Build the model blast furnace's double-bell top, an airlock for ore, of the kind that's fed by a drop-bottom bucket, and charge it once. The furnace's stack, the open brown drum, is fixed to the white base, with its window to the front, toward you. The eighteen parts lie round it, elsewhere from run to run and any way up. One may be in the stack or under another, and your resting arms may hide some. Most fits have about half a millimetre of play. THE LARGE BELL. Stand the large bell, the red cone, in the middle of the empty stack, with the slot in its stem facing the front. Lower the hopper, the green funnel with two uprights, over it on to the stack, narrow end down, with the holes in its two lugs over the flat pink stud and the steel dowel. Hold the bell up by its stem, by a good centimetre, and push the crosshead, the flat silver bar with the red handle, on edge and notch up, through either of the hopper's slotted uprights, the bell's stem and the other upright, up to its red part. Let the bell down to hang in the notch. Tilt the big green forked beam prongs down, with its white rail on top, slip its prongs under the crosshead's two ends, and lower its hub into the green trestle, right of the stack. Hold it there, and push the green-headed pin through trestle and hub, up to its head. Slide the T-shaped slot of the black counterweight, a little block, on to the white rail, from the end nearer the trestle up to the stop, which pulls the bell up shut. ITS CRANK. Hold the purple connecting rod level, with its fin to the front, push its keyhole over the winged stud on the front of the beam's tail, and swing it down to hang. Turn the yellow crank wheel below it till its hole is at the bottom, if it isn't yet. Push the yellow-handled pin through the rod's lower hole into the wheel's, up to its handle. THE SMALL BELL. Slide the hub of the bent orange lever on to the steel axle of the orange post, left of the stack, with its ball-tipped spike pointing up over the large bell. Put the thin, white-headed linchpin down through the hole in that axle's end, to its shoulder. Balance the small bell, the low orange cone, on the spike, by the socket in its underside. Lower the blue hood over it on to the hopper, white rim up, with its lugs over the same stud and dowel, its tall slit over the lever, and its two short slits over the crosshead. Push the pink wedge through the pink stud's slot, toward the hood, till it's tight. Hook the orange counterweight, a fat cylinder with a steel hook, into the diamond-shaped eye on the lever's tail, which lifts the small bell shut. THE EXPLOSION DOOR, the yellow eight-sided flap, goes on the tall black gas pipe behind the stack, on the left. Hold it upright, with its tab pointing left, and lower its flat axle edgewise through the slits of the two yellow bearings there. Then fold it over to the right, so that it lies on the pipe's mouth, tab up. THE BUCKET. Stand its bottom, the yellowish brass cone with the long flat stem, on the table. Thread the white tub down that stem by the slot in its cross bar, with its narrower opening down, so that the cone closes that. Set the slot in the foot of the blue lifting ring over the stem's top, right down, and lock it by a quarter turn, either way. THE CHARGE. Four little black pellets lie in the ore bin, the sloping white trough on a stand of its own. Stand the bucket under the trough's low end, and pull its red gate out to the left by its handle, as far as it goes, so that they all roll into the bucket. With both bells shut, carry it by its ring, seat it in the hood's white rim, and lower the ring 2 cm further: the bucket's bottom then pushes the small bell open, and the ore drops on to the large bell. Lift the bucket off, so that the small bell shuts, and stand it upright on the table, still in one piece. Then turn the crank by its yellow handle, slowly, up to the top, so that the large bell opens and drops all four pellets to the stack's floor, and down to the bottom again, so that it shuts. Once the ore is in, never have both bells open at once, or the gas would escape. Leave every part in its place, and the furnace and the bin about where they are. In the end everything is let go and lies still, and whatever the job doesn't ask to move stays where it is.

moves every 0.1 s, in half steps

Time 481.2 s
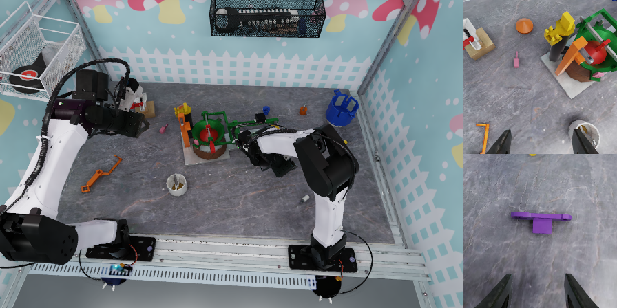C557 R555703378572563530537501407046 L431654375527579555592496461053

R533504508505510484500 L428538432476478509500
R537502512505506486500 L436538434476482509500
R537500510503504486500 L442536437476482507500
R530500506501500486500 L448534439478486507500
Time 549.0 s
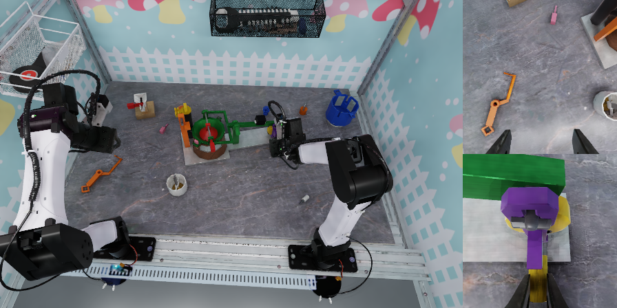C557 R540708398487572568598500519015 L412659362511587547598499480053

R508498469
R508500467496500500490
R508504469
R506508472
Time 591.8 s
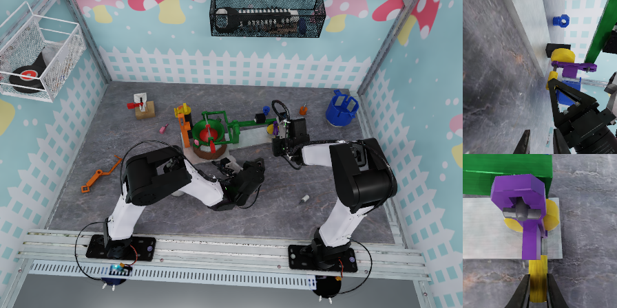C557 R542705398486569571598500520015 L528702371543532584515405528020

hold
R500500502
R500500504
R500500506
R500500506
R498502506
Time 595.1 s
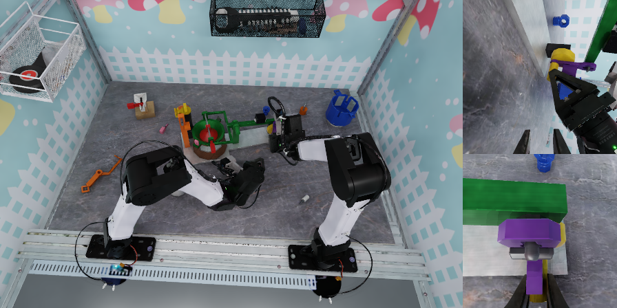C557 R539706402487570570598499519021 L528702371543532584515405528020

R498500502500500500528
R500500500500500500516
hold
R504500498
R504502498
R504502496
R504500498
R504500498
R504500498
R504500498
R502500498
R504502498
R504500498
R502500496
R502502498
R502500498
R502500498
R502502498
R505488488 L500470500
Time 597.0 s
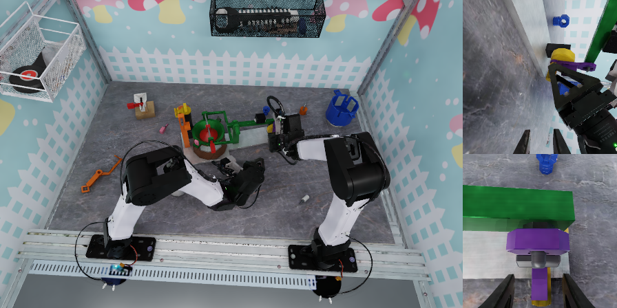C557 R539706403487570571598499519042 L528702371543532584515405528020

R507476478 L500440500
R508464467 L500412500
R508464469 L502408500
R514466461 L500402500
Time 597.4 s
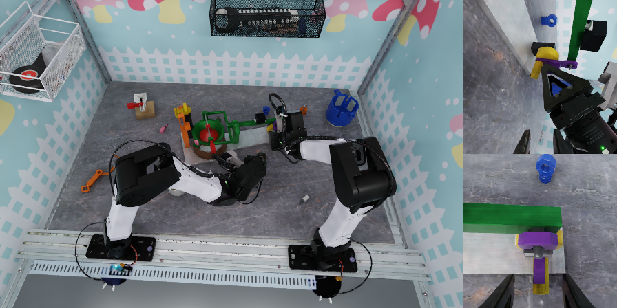C557 R539700401486568572598499519042 L529692371543531585514405528020

R517474451494500498500 L496410498
R523472441492500498500 L494408496
R521476451492502498500 L494420496
R538468436488502497500 L490398497500502502505
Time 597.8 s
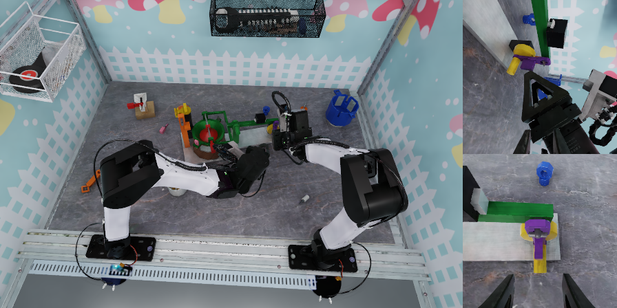C557 R540694396486568572598500519042 L530680371543531585514405528021

R557462419482504497500 L484384495498502504505
R569454410480506497500 L457404490499508512506
R567456412480506495500 L429434488497516518500
R555472415478502495500 L407482485495520526500
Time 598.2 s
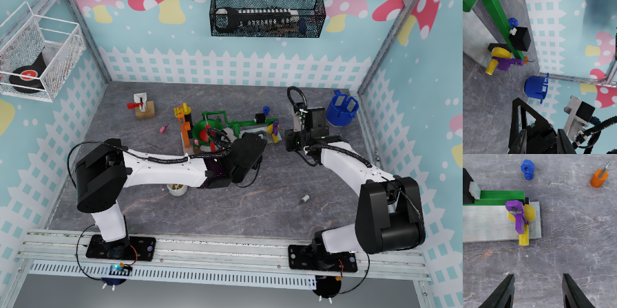C557 R549684387490571569599500514042 L524665371545531584516405526027

R549476419478500495500 L401524484494524534500
R550466425480500495500 L409540477492528535500
R550458427484500497500 L412538475494530532500
R535468442486498497500 L439524477495526524500
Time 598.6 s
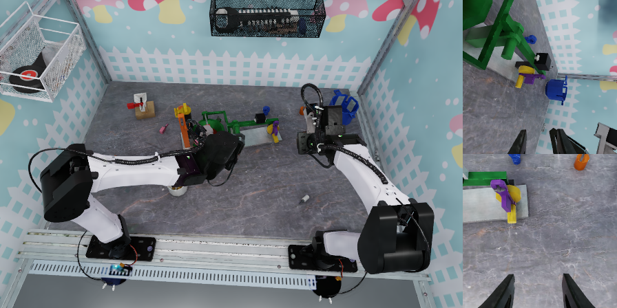C557 R557678379493576565599500511042 L508669371546541579533410527027

R533474440486498497500 L440520475495526522500
R531474438484496497500 L437522476495528524500
R540466434486498497500 L416530475493528526500
R531470446490498499500 L435524478495524520500
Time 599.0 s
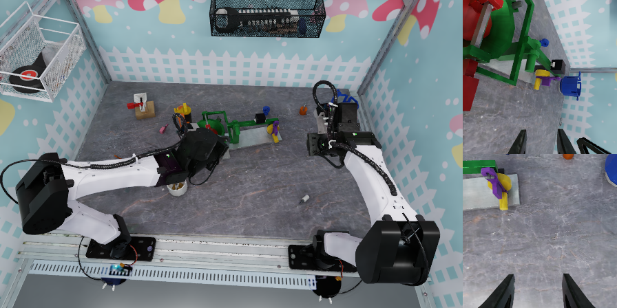C557 R563673373495579561600500509042 L496671370549547574545414525027

R525472446490496499500 L438524473495526522500
R523476447488496499500 L436532470493528524500
R529470442488498499500 L418536471494528528500
R521474451492498498500 L436528474495524522500
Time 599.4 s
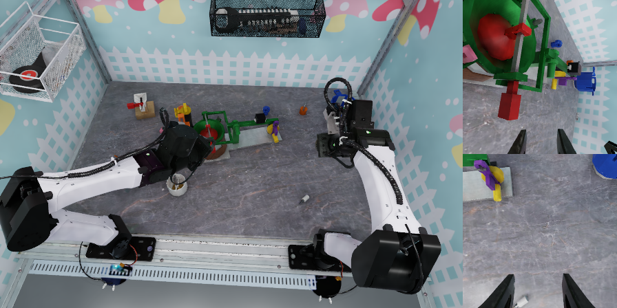C557 R568668367496581558600499508042 L484673369549553569555420522027

R517478453492496500500 L440530469493526522505
R515482453490496501500 L436536468493530524505
R521478451490496501500 L418542469491530527500
R512480459492496500500 L438532469493526520500
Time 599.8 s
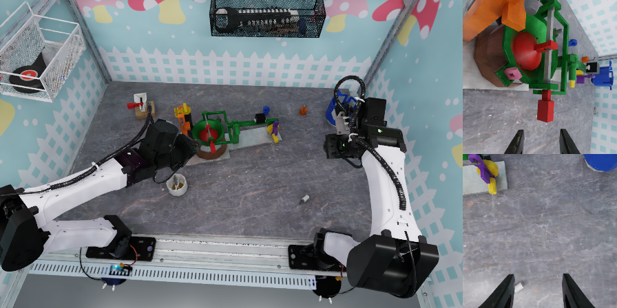C557 R572664363497583555600499507042 L472676368548559565565426519031

R510484459492496500500 L444532465493530520500
R508484459492494500500 L440536463491532523500
R512482459494496500500 L422540464491532527500
R508486465 L444532465493528520500
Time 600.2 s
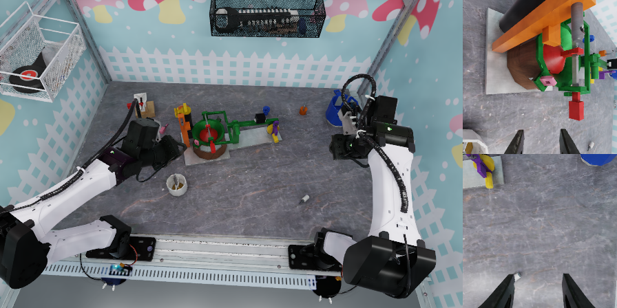C557 R575662360498585553600499506042 L460678368546565560574434515031

R502490468496496500500 L448534461493532520500
R502490470496496500500 L444538459491534521500
R504486470 L426538462491534523500
R503488474 L448530463493530518500
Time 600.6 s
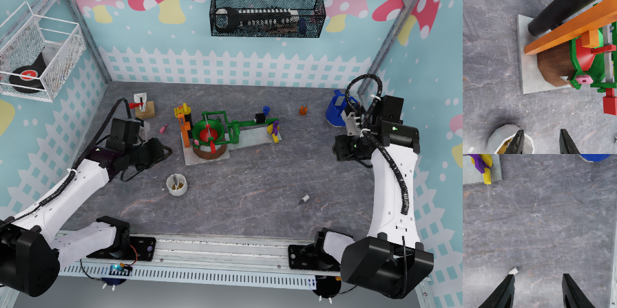C557 R576660358498585552600498506042 L447683366543573554582444510031

R499490476496496502500 L456526458493534516500
R497492478 L452524461495536518500
R499492478 L432522468495534520500
R499498480 L454514473497530514500
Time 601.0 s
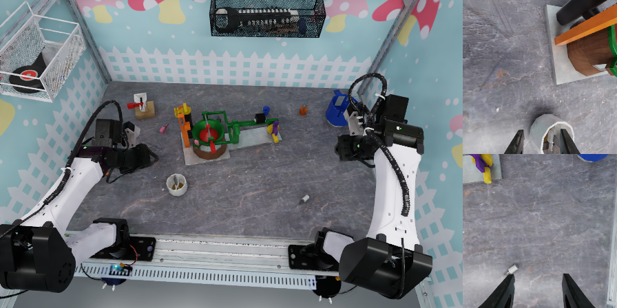C557 R577659357498586552600498506042 L435687363539579547589454505031

R495502482 L458510474499534514500
R495502486 L452508475499534514500
R495500486 L435510478499534518500
R495500486 L457506478501530512500
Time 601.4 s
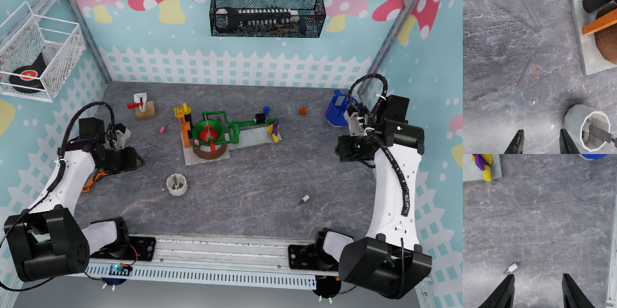C557 R577659356498586551600499507042 L423690361535585541593463497031

R495500486 L461506476501534514500
R495500486 L455508477501534514500
R495500488 L437510480499532516500
R495500488 L455506485501528512500
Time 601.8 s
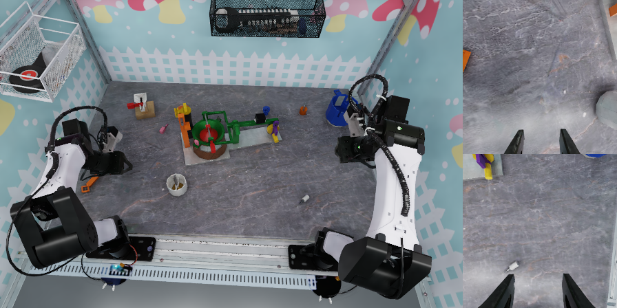C557 R577659356497586550600499507042 L413693360531588535595471488031

R496498492 L457508482501530514500
R498498494 L449510483499530518500
R498498494 L433512482497528520500
R498498494 L427514482497530522500
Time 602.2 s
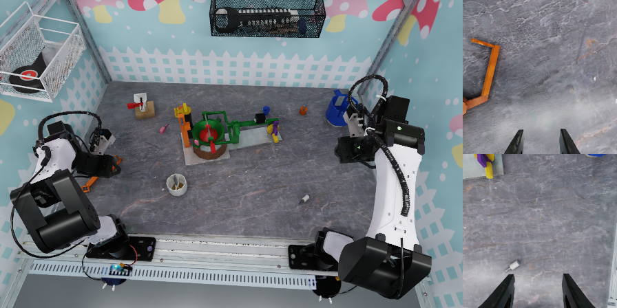C557 R576659355497586550600500508042 L402695358526591531595480478031

R498498494 L425514482497532522500
R498498494 L443510485499528518500
R498498494 L447510487499526518500
R500498494 L451508489501524516500
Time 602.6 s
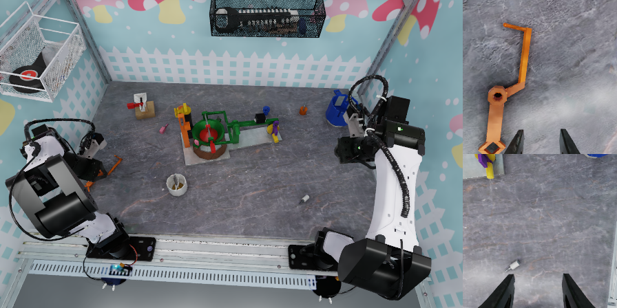C557 R576659355496586551600499508042 L390698357519594527594490467031

R500500496 L457506490501520514500
L461504492501518512500
L470502496501516510500
L474502495500514508500
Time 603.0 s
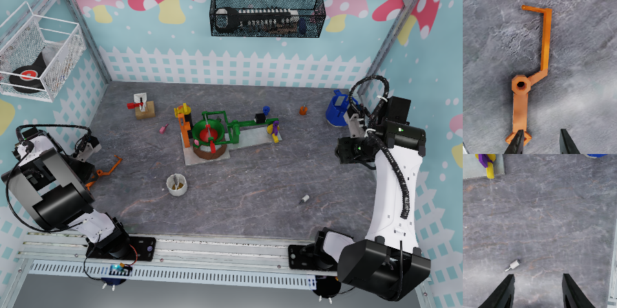C557 R576659355496586551600499508042 L383700356514596525592497460031

L482500497500510504500
L486500497500508502500
L490498499500506502500
L490498497500506502500
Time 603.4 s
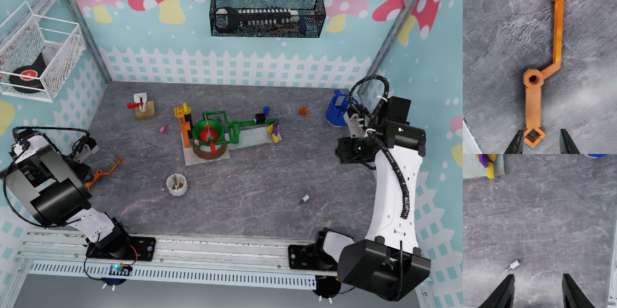C557 R576659355496586551600500508042 L379701356511596524590500456031

L492498496
L492498496502504500500
L494498498502504500500
L500496498
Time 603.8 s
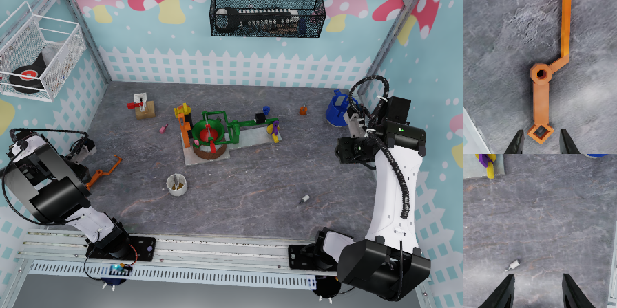C557 R576659355496586551600500508042 L377701356510597524589502455031

L504496500
L506494500
L508494500
L508494500
L508494500
L508494500
L508494498
L508494498
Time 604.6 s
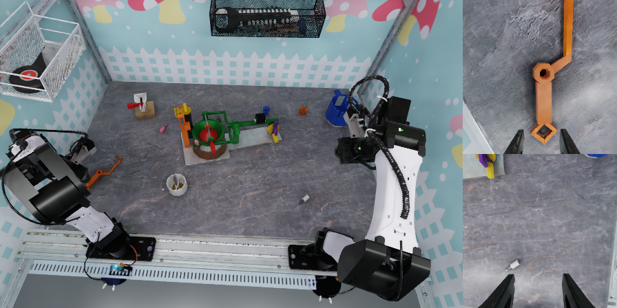C557 R576659355496586551600500508042 L376701356509597524589503454031

L510496497
L510496497
L510496497
L512496497
L510496497
L512496497
L510496497
L510496497
L512496497
L512496497
L514494497500500492500
L518494497499500490500
L518494497499500490500
L518496497501500490500
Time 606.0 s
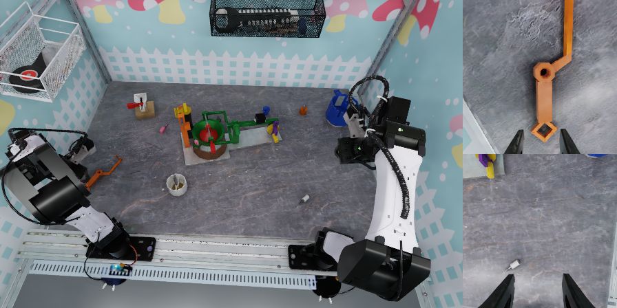C557 R576659355496586551600500508042 L376700356509597524589503454031

L514498497502500494500
L510498499
L510498499
L510498499
L510498499
L510498499
L510498499
L510500499
L510500499
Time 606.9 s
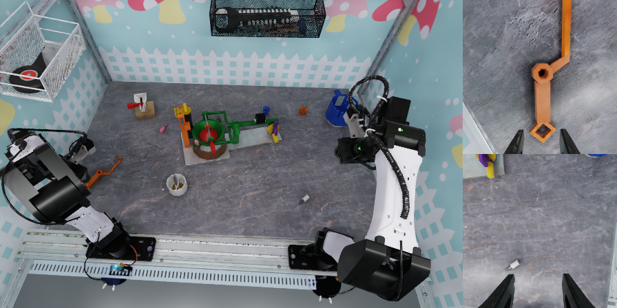C557 R576659355496586551600500508042 L376700356510596524589502454031

L508500500
L506500498
L506500498
L506500498
L506500498
L504500498
L504500498
L504500498
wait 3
L504516502501500512500
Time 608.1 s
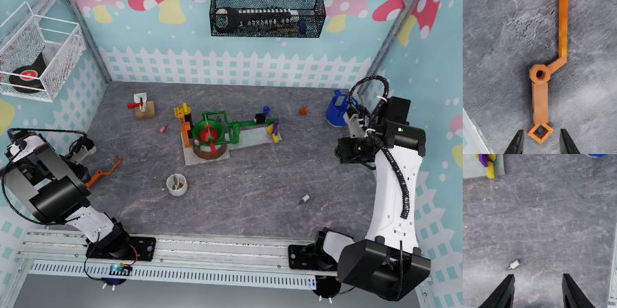C557 R576659355496586551600500508042 L377700356511596525589501454031

L504530506503498522500
L502534504503498526500
L495528510503498522500
L483522513503496518500
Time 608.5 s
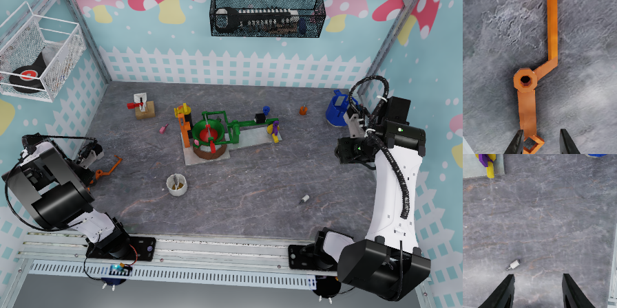C557 R576659355496586551600500508042 L380705355506597525588507453031

L481520515503494516500
L486518509501496512500
L490522507498496508500
L492524504498496506500
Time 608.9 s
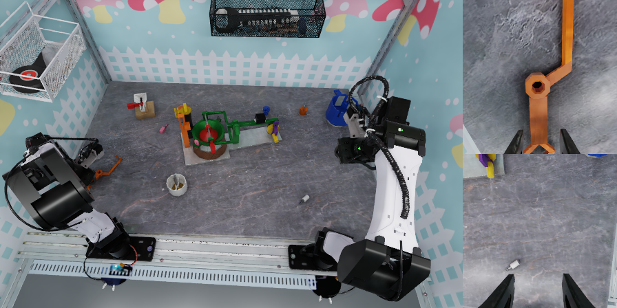C557 R576659355496586551600500508042 L378707357502596527588511454031

L494528502
L496528502
L496522502
L496516502
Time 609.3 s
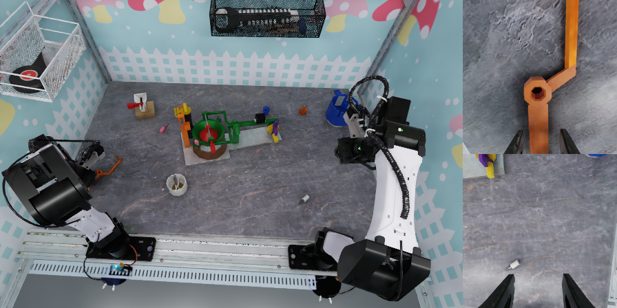C557 R576659355496586551600500508042 L378709357502596527588511454031

L496512500
L496512498
L498512496
L498512496
L498512496
L498512496
L498512496
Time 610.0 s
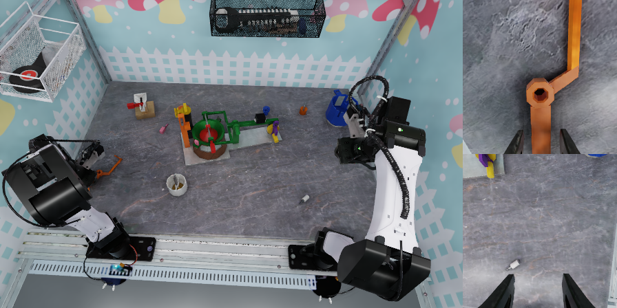C557 R576659355496586551600500508042 L378709358501596527588512454031

L498512496
L500510496
L500506498
hold
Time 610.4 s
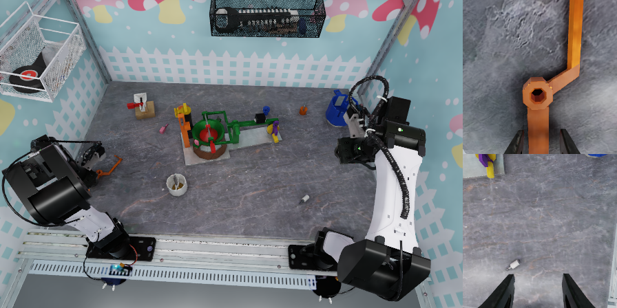C557 R576659355496586551600500508042 L378710357500597526588512455031

hold
hold
hold
L500500500500500500468
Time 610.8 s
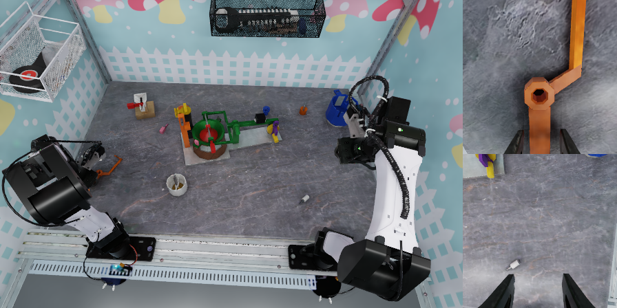C557 R576659355496586551600500508042 L378710357500597526588512455024

L500500500500500500468
L500500500500500500484
L500500500500500500484
L500500500500500500484
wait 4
L500476500
L500452500
L516424507508506506490
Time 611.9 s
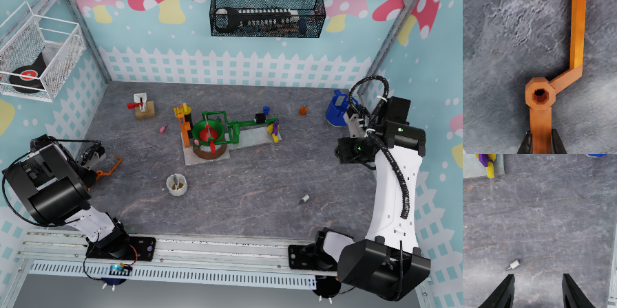C557 R576659355496586551600500508042 L379709357500597524588511455016

L531398518521512515490
L554392525531518522490
L566398526535520524490
L573412524533520524490
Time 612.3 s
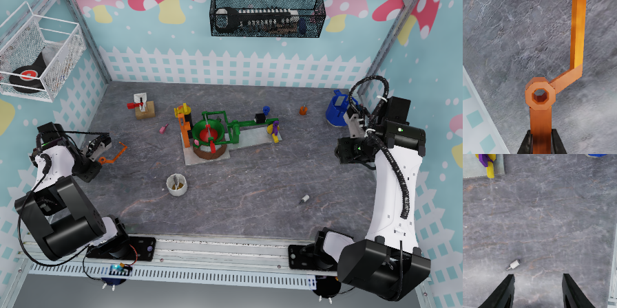C557 R576659355496586551600500508042 L387692362493591541580530448016

L573424518531518524490
L569424518533518524490
L563422520536514526490
L561418525538514526490
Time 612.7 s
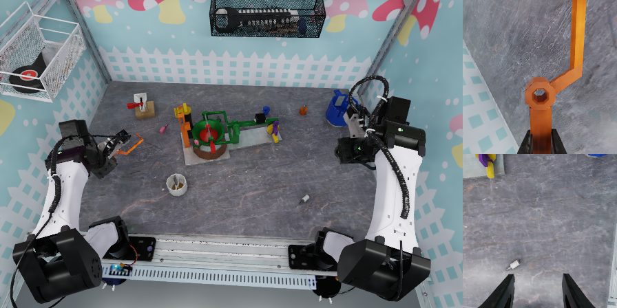C557 R576659355496586551600500508042 L402681365489582557566548442016

L558414529540512528490
L554410531542510528490
L552404533546510527490
L550396535550508527490
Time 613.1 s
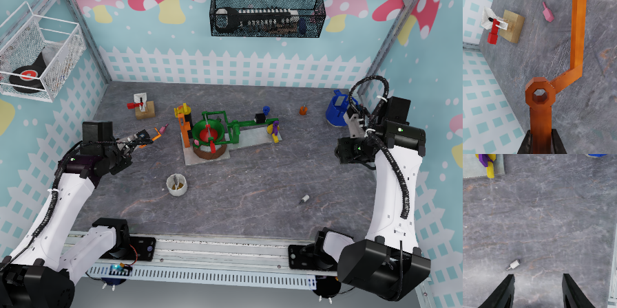C557 R576659355496586551600500508042 L416672368490571570549565442016

L550388539554508527490
L550380541556508527490
L551372543558508525490
L553364543560508525490
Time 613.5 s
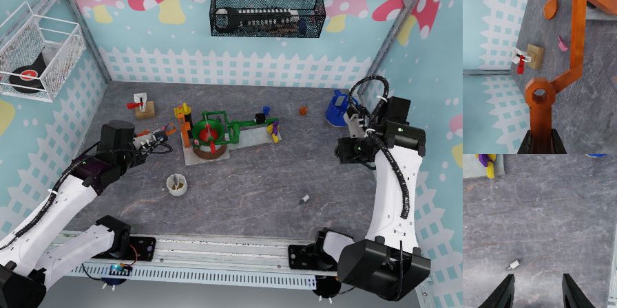C557 R576659355496586551600500508042 L428662371491555583531581449016

L557358543561510523490
L559352543561512521490
L558352541561512521490
L562348539561514519490
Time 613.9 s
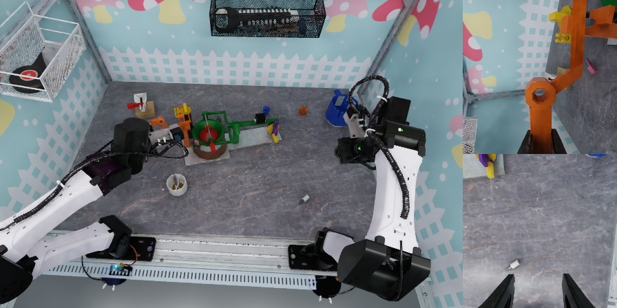C557 R576659355496586551600500508042 L441651377496537593511592463016

L564346536561516519490
L566352534561516517490
L568360532561518515490
L543382520548512507490
